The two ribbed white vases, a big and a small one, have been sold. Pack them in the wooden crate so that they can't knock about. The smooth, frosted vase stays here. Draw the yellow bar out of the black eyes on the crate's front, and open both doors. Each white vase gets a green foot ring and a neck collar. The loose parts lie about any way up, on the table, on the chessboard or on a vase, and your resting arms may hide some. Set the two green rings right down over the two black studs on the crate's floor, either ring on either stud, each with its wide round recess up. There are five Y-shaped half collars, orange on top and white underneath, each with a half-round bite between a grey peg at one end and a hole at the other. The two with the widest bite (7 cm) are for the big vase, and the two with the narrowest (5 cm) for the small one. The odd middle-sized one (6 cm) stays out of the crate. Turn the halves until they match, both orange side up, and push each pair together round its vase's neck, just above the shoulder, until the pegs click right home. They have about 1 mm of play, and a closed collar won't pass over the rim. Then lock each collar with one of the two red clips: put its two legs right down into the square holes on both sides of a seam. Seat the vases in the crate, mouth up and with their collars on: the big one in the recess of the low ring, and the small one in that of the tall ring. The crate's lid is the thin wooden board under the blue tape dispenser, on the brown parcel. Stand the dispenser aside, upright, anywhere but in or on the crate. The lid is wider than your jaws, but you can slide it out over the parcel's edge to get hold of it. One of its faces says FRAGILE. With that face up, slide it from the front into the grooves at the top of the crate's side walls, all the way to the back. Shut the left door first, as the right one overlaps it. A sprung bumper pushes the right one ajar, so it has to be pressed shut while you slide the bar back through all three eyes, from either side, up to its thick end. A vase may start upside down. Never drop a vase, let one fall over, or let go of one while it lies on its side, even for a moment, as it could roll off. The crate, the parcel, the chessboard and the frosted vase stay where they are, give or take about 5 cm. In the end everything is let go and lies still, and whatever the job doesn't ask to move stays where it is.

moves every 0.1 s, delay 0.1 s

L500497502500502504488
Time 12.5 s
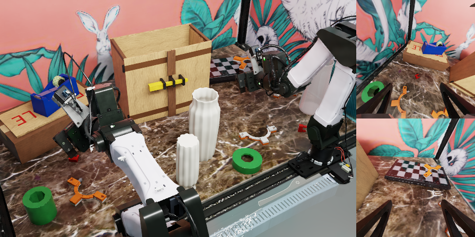C538 R564675535472537588593487535097 L434645426432542560557480579098

L501494505500503509488
L501491507500504513493
L501487508501505516500
L503484512502507520482
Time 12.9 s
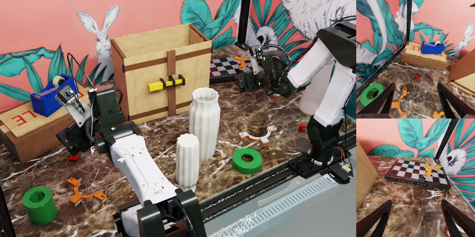C538 R564675535472537588593487535097 L435645428432539562562485577087

L506483516502509524482
L509486521500512525473
L509487524500512526482
L508485521501511524477
